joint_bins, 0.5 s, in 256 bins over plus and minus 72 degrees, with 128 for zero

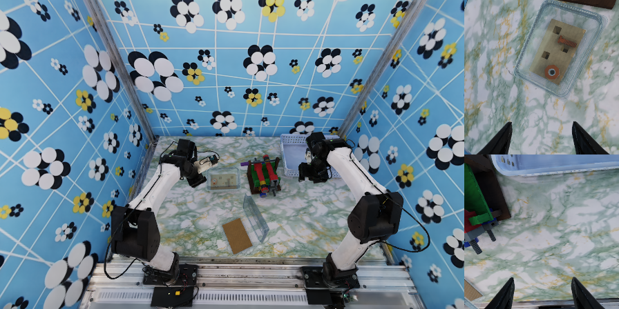R joints 8 101 92 -77 -1 13, 337 -253 167, 8 2 -100, -9 -100 -2, 60. L joints -10 88 73 -49 11 51, 360 214 165, 40 -24 -89, -84 -48 -25, 59. Camera -124 65 896, 64 1 -77, 1 -100 0

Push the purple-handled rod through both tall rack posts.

128 128 128 128 128 128 162 134 122 122 128 128 128 161
